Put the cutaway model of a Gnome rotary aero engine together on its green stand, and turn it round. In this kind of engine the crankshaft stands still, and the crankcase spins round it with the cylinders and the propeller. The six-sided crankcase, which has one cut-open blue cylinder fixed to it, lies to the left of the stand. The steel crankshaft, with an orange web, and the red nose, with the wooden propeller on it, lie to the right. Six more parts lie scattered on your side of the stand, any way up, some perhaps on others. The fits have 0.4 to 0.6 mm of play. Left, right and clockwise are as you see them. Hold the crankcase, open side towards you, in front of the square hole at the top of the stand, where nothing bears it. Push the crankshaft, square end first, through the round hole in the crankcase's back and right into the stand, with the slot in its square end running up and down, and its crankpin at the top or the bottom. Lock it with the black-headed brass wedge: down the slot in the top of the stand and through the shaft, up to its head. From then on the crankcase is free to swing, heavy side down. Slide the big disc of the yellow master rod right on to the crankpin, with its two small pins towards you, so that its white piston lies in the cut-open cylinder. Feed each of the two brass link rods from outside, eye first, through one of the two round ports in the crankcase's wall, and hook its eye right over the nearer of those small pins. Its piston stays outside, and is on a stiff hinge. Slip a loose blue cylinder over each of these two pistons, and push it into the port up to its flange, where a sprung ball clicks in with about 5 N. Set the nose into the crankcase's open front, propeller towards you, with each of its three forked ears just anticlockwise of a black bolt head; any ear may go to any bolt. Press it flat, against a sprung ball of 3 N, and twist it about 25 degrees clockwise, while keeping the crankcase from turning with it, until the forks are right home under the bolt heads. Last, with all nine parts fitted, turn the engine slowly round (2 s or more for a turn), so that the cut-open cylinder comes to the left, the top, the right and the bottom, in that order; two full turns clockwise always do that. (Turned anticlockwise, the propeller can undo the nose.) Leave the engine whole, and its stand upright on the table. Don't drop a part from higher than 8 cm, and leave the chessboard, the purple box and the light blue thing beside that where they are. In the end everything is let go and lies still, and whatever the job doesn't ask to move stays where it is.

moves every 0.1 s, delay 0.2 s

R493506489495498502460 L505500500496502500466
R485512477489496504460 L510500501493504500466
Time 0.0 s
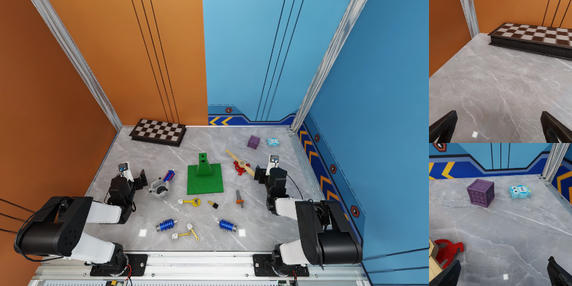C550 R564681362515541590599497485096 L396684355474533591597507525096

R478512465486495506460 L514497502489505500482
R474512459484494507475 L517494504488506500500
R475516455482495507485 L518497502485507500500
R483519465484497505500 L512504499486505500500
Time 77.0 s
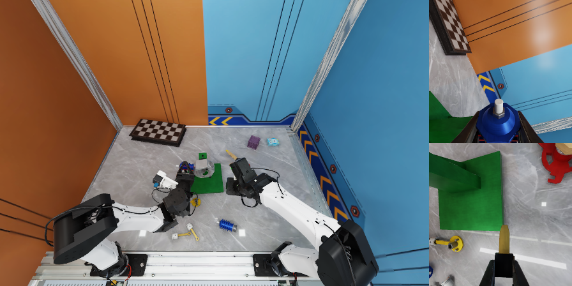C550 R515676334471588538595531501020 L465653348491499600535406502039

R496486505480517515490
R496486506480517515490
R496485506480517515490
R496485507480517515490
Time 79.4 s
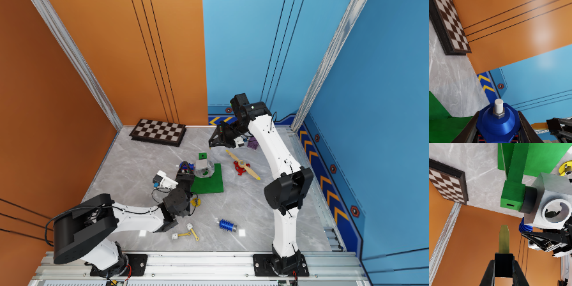C550 R493635361425567503513519403020 L465653348491499600535406502039

R485514497487501502490
R485514498489501502490
R487513498491500501490
R489511499493500501490
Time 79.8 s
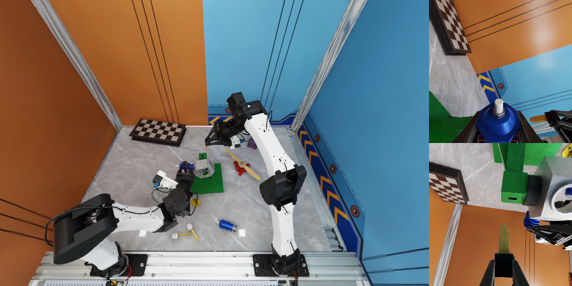C550 R490635362424565500509510401020 L465653348491499600535406502039

R491510499494500501490
R493510498494500501490
R493510498494499501490
R493510498495499501490
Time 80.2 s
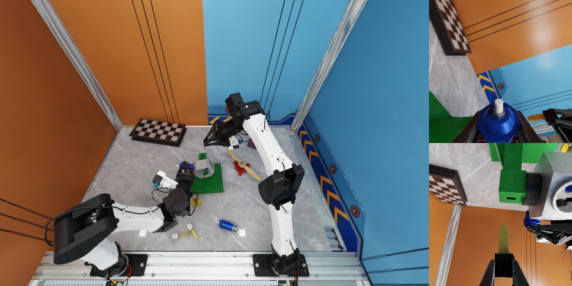C550 R488636362423564499508508401020 L465653348491499600535406502039

R494510499495499500490
R495508499497500500490
R498504499
hold
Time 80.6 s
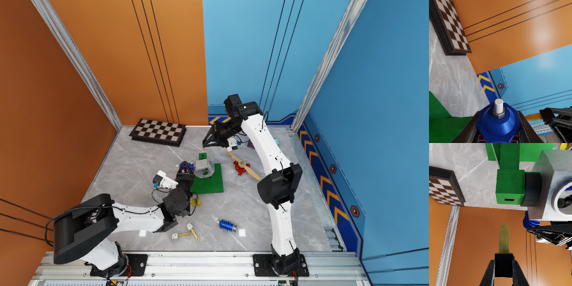C550 R487638361423564496509504400020 L465653348491499600535406502039

R501496500
R501495500
R501495499
R501495499
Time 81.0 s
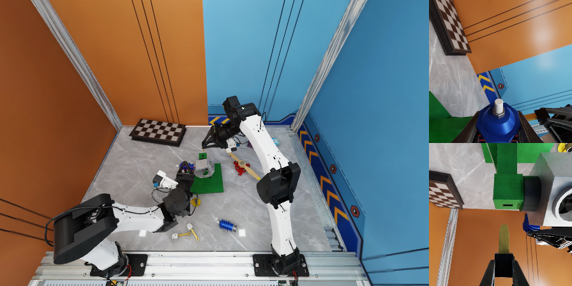C550 R486640361423564495508502400020 L465653348491499600535406502039

R501496499
R501496499
R501496498
R501495498
R501496499
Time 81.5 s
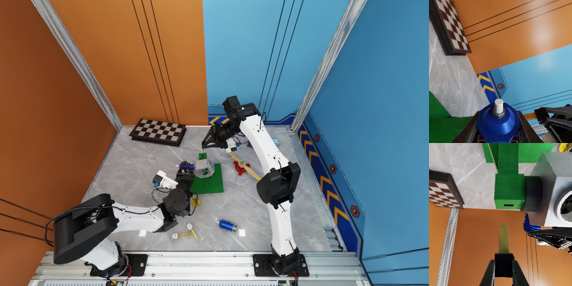C550 R486640362423564495508502400020 L465653348491499600535406502039

R501497499
R500499500
hold
hold
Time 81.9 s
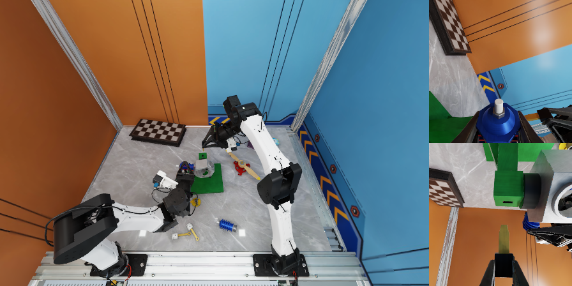C550 R486639361423563496508503400020 L465653348491499600535406502039

R499504501
R498507502502500501490
R497512501
R496512500
R496506502504500501490
R495504502503499501490
R496505501
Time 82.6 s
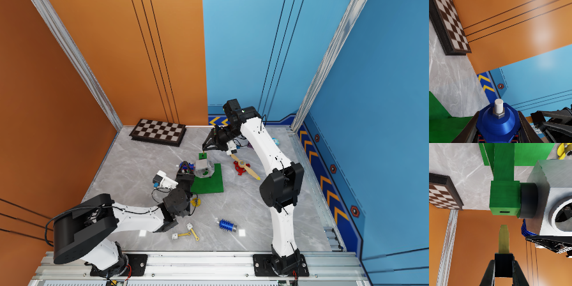C550 R486642360423563495508502400020 L465653348491499600535406502039

R498508499
R498509497
R498506498500500500490
R497503500
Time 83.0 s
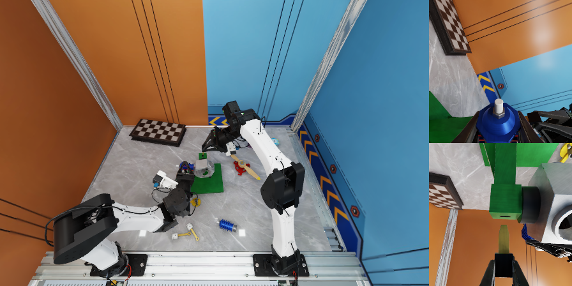C550 R486644360423563496508503400020 L465653348491499600535406502039

R498502501
R498502501
R498502500
R498502500
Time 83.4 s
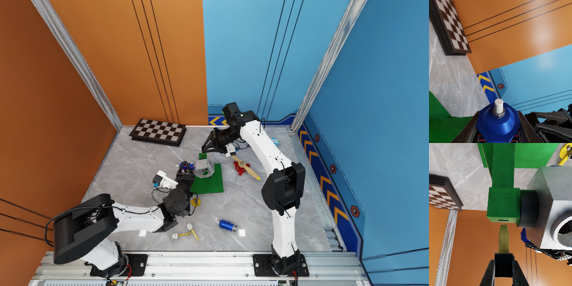C550 R486645360422563496508504400020 L465653348491499600535406502039

R499502500
R499502500
hold
hold
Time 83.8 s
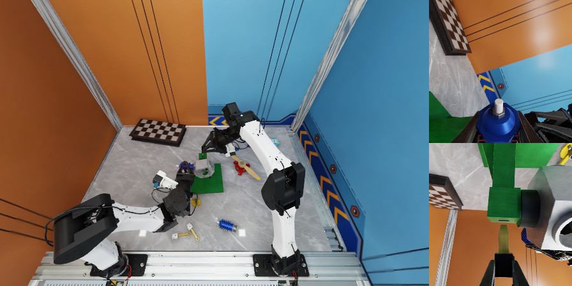C550 R486645360422563496508504400020 L465653348491499600535406502039

hold
R501501501
R503500503499501500490
R503502503
R502503503
R502503503
R502503502
R502503502
R502503502
R502501502
R501501502
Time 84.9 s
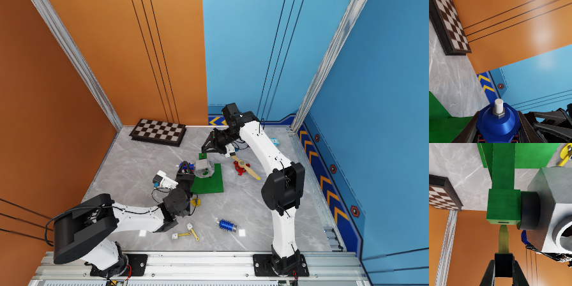C550 R485646360422563496508503400020 L465653348491499600535406502039

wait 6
R499502500499499500490
R498502500
R498503500
R498505500
R498506500
R498507500498499499490
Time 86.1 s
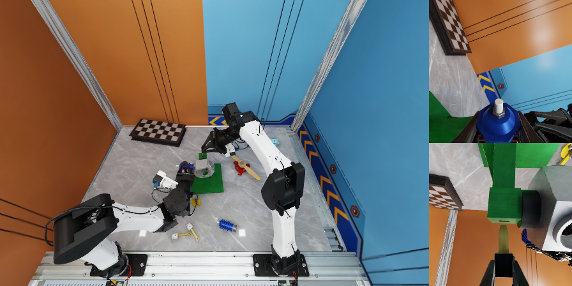C550 R485645360422563496508504400020 L465653348491499600535406502039

R497506500498499500490
R496505500498498501490
R498506501497499502490
R500508502496499503490
R502510503496500503490
R502512503496500503490
R500515502496500501490
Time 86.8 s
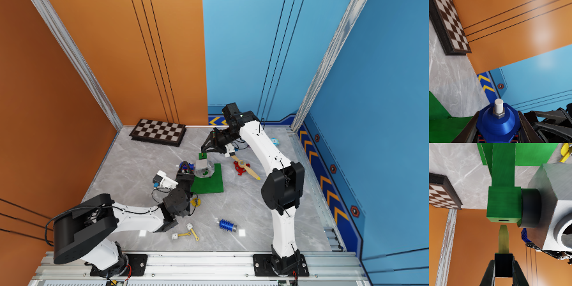C550 R485645360421561495508503400020 L465653348491499600535406502039

R499516501497499500490
R498514500
R498516500
R499518500497499499490
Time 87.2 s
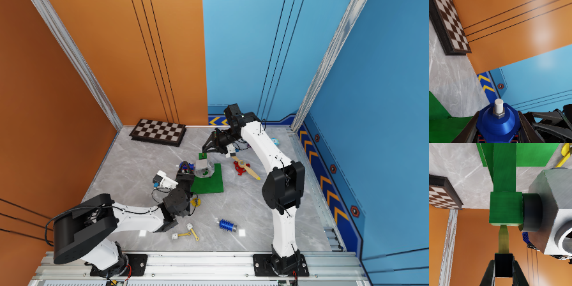C550 R486647361420560495508501400019 L465653348491499600535406502039

R500519499497500498490
R501520499497500498490
R501518500497500497490
R500500500500500500490
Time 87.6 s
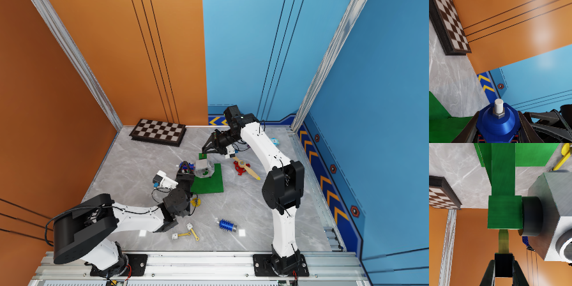C550 R486648361419558493508500400019 L465653348491499600535406502039

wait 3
R499504499
R499507498499500497490
R499509498498500496490
R499511497498500495490
R500514497498500494490
R500517496497500493490
R501520496496500492490
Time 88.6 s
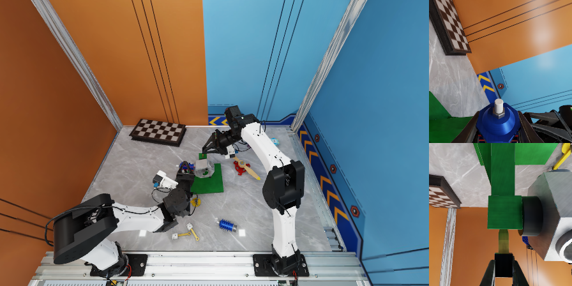C550 R486648361418557493508500400019 L465653348491499600535406502039

R501521496496500491490
R502523496496500490490
R503526497495500490490
R504529497494501489490
R504530496493501489490
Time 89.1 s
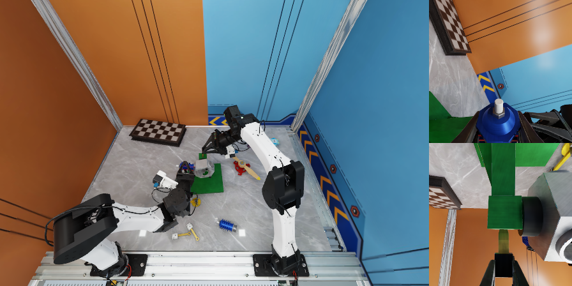C550 R486648361419559494508500400019 L465653348491499600535406502039

R505532496493501488490
R506535496493501487490
R507538496492501486490
R508539496492501486490
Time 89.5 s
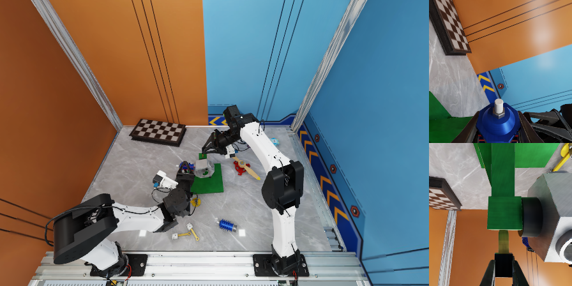C550 R486648360420560494508500400019 L465653348491499600535406502039

R507540497492501486490
R506542499492501486490
R506543499492501486490
R508544499492502488490
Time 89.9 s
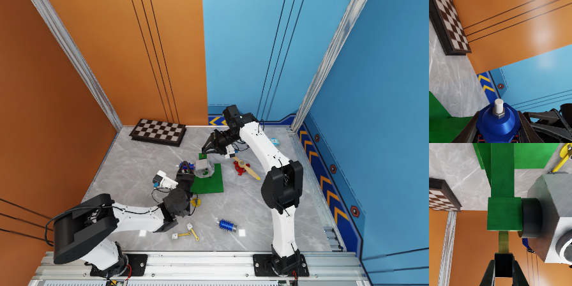C550 R485648360421561493508500400019 L465653348491499600535406502039

R511545499492502489490
R513547498491503490490
R514548498491503490490
R512550498490503488490
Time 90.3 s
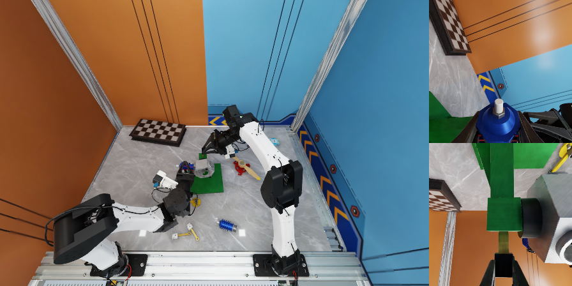C550 R486649360420560493508499400019 L465653348491499600535406502039

R510553497489502486490
R509556496489502485490
R510558497489502485490
R509560498489502485490
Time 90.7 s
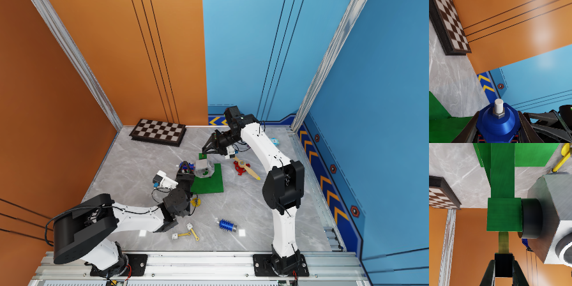C550 R486649360419558493509500400019 L465653348491499600535406502039

R509563500489502484490
R500500500500500500490
hold
R500502500
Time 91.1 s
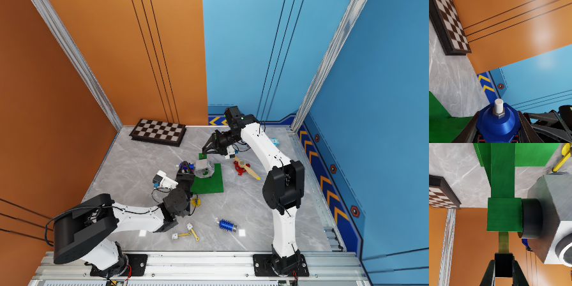C550 R486649360419558493509500400019 L465653348491499600535406502039

R500503500
R501506500499500498490
R502509500498501497490
R502512499497501496490
R502514499497501495490
R503517499496501494490
R504519499495501493490
R505522498495502492490
R505524499495502492490
R505526498494502491490
R506529497493502489490
R508532497492502488490
R508533498492502487490
R509536498492502486490
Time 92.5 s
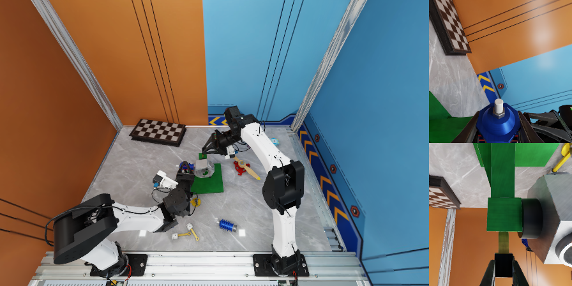C550 R486649360419558493509501400019 L465653348491499600535406502039

R510539497491503485490
R511542497491503484490
R512544497491503484490
R511546498491503483490
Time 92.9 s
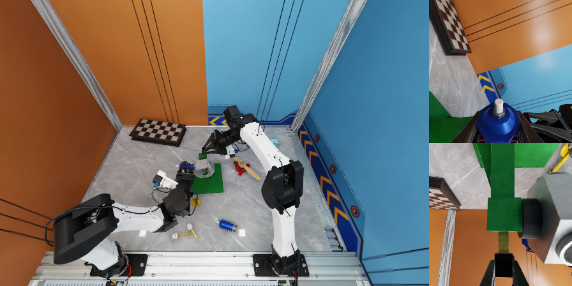C550 R486649360420559493509500400019 L465653348491499600535406502039

R510549500491503483490
R510549500491503483490
R512551500490503485490
R515552500490504486490
R517554499489505487490
R518555499489505487490
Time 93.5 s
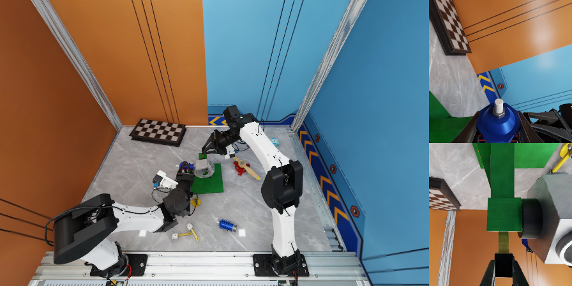C550 R486649360420560493509500400019 L465653348491499600535406502039

R515558498488504486490
R514560497487504484490
R513563497486503482490
R513564497486503482490
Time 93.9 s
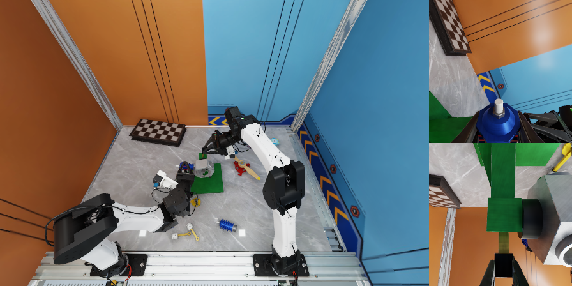C550 R486649360418557493509501400019 L465653348491499600535406502039

R513566498487503482490
R513568501487504481490
R512571502488504481490
R513571503488504481490
R513571502488504481490
R513571501487504481490
R513571501487504481490
R513571501487504481490
R513571502487504481490
R513571502487504481490
R513571501487504481490
R513571502487504481490
R513571501487504481490
R513571501487504481490
R513571501487504481490
R513571501487504481490
R500500500500500500490
hold
R500502500
R500503501
R501506500499501498490
R502509500498501496490
R502512500497501495490
R502514500497501495490
R503517500496501494490
R504520500495502493490
R504523499494502492490
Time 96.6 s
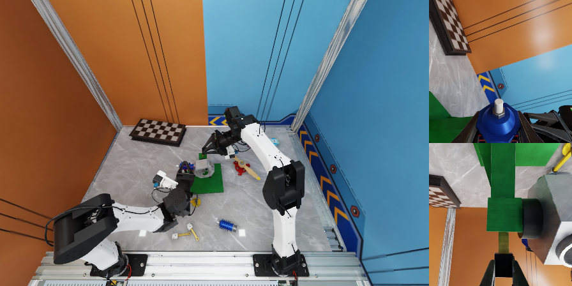C550 R486649360418558493509501400019 L465653348491499600535406502039

R504523499494502492490
R505526499493502491490
R506528499493502490490
R507531499493502489490
R508534499492502488490
R509537499492503487490
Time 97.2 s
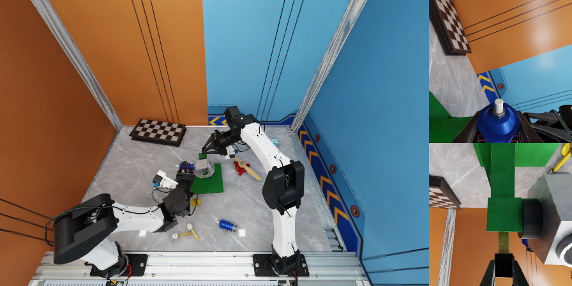C550 R486649360419558493509500400019 L465653348491499600535406502039

R510539498491503485490
R511542498491503484490
R512545498490503483490
R513548498490503482490
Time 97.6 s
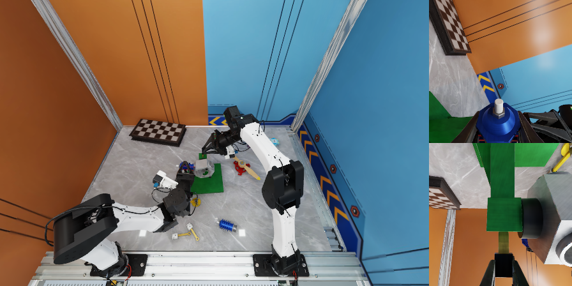C550 R486649360419559493509500400019 L465653348491499600535406502039

R512550499490503482490
R511551501491503483490
R513552500490504484490
R516554500490504486490
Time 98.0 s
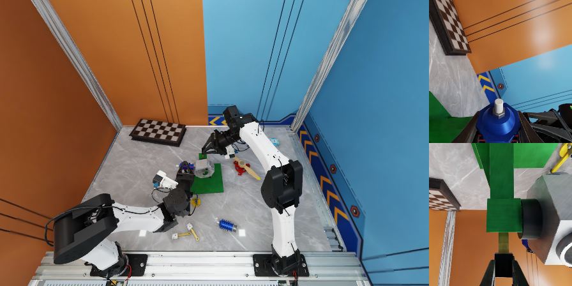C550 R485649360420560492509499400019 L465653348491499600535406502039

R518555500490505487490
R519556500489505487490
R516559499488504485490
R515562498487504483490
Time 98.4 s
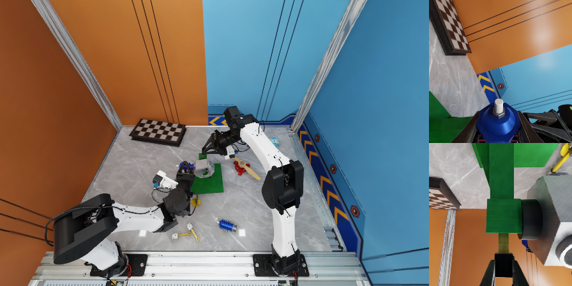C550 R486649360419559493509500400019 L465653348491499600535406502039

R514564498487504482490
R514565497486504482490
R513568499487504482490
R513570501488504482490
R514570501487504482490
R515570502487504481490
R515570501487504481490
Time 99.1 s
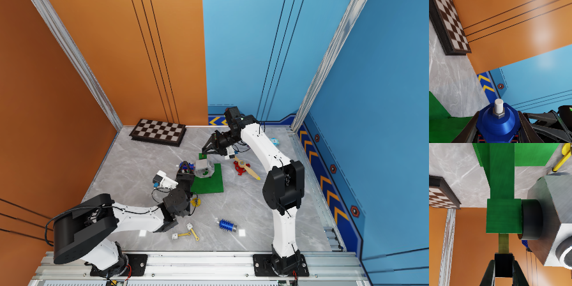C550 R486649360418557493509500400019 L465653348491499600535406502039

R514572503488504481490
R514572503488504481490
R514572503488504481490
R514572502487504481490
R514572502487504481490
R514572502487504481490
R514573502487504481490
R514572502487504481490
R514572502487504481490
R514572502487504481490
R514573502487504481490
R514572502488504481490
R514572502488504481490
R514572502488504481490
R500500500500500500490
hold
R500502500
R501503501
R502507501499501497490
R503511501498501496490
R503514500497501495490
R504518500496502494490
R505522500495502492490
R506523500495502492490
R507527499494502490490
R508530499493503489490
R508532500493503488490
R510535499492503487490
R511539499491503485490
R511540499491503485490
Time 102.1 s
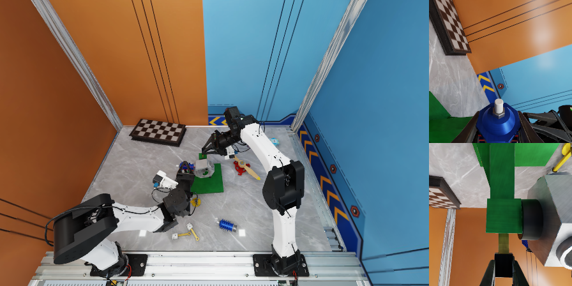C550 R485649360419558493509500400020 L465653348491499600535406502039

R513544498491504483490
R514548498490504482490
R515549498490504481490
R514551499490504482490
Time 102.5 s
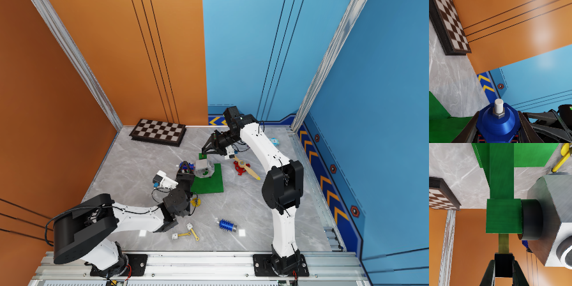C550 R485649360419559493509499400020 L465653348491499600535406502039

R513547500491504483490
R516537499492504489490
R519537499491505490490
R522539498491506491490
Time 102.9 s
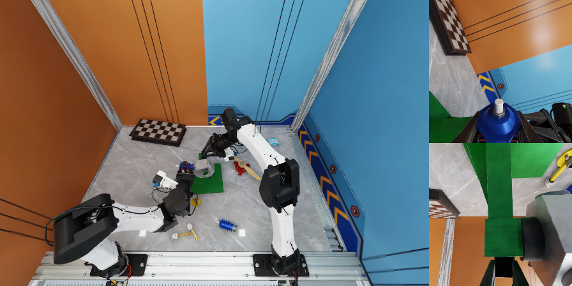C550 R485654360423563491508496400020 L465653348491499600535406502039

R520542498490505489490
R518546497489504487490
R518547497488504486490
R517550499489504486490
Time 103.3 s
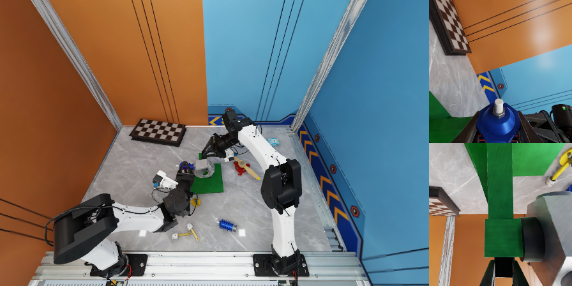C550 R485654360421561492508498400020 L465653348491498600535406502039

R516553502490504485490
R516554502490504485490
R517554499490504485490
R518555495491504485490
R518556491491504485490
R519556490490504484490
R520555494488504484490
R520555497486504483490
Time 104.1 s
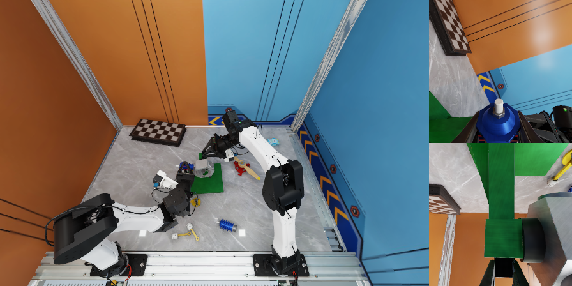C550 R485655360420560494508500400020 L465653348491498600535406502039

R519554497486504484490
R519553497486504484490
R517549497488503486490
R516545497489503487490
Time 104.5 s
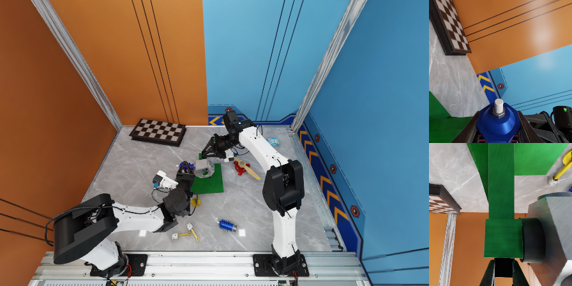C550 R485655360420560494508500400020 L465653348491498600535406502039

R515541498490503489490
R513538498491502490490
R513536498491502491490
R512532499492502492490
R510529499493502493490
R509525499494501495490
R508521500495501496490
R507519500495501496490
R506516501496501497490
R506513501497501498490
R505509501497500499490
R504506501498500500490
R504506501
R504506501
R504506501
R504506501
R504506501
R504506501
R503506501
R503506501
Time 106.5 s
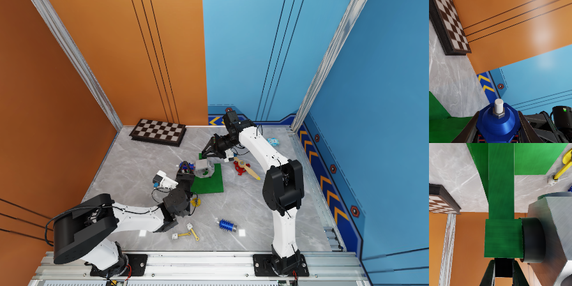C550 R485655360420559493508500400020 L465653348491498600535406502039

R503505501
R503505501
R503505502
R503505502
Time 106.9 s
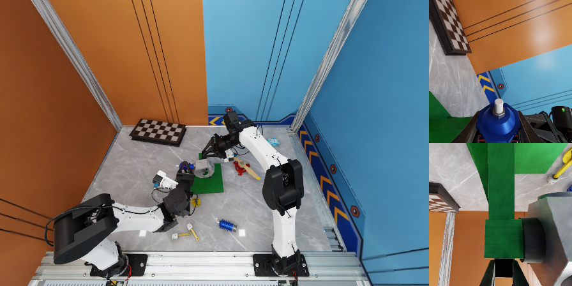C550 R485655360419558492509499400020 L465653348491498600535406502039

R503505502499501498514 L500500500500500501530
R503505501499501498508 L500500500500500501530
R503505501499501498506 L499505499498500505519
R497500499 L497520499494500512500
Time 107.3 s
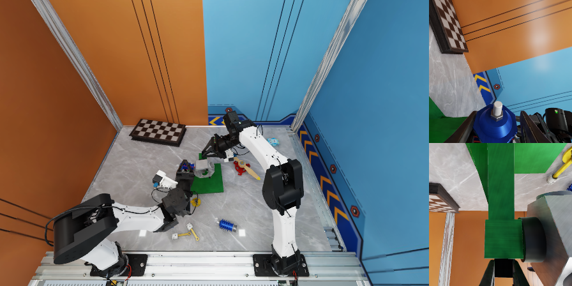C550 R486655360419558492508498400025 L465649348492495600528404498058

R494500497 L497525499492499515500
R495500498 L497526499492499515500
R496500498 L497524499492499515500
R496500498 L498521499493499513500
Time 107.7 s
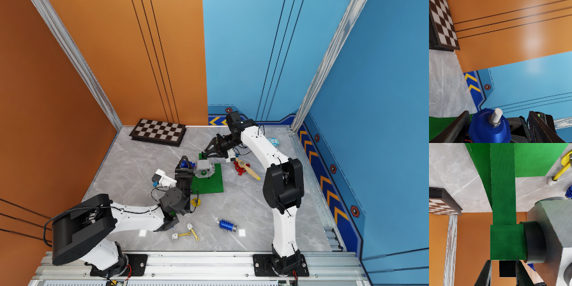C550 R487656361419558493507497400027 L466647348492493599523403495068

R496500497 L499516500495499510500
R498501494499499499500 L499511500496499506500
R499502490497499499500 L498507500498499504500
R503495487495498498500 L497504498499497502500
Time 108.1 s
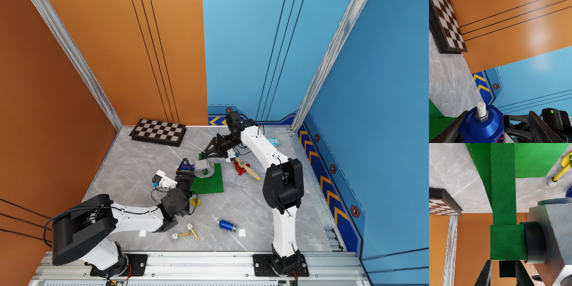C550 R487656361419559493507497400027 L465651347492496600532405499068

R507488485495497498500 L495501496500496500500
R516476487496497499500 L497503487499496502500
R522466492499496502500 L499506478498497505500
R519466497502497504500 L499505478498498505500
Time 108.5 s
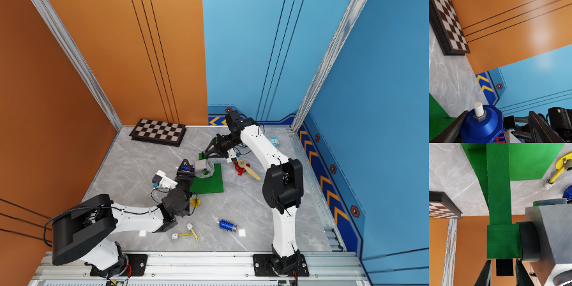C550 R488655360422562491507494400027 L464652347491498600535406501068

R529469499503498505500 L503503473498501509500
R535475497502497506500 L506502468497504513500
R528479496501497506500 L506502473497504512500
R530481501502499507500 L503503481497504515500
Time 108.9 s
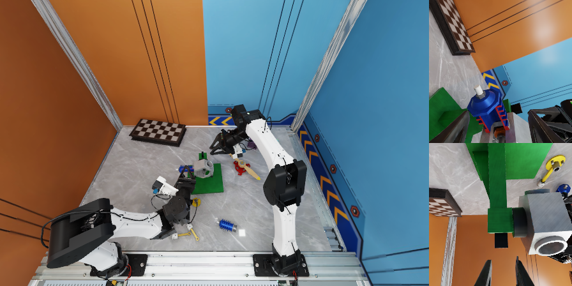C550 R495648360423563491508496400027 L466655340493500600543410503068

R531484503501501507500 L500505490496503518500
R524485503501501508500 L497506494496501516500
R514485502502501508500 L500506493496503518500
R503485498502499508500 L502507493495504520500
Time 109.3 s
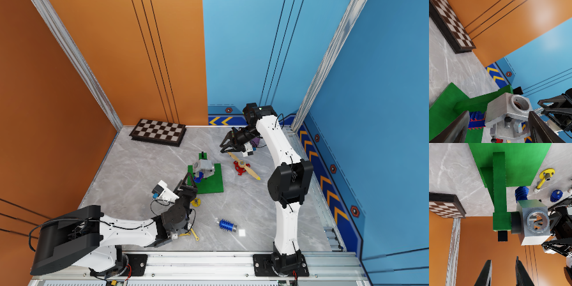C550 R506647362424564492507496400027 L467655334499503600556417503068

R496484497502498508500 L502508491494506524500
R495484496502498508500 L503508491494507525500
R495484497502498508500 L504508491494508526500
R494484498502499509500 L504510491493508527500
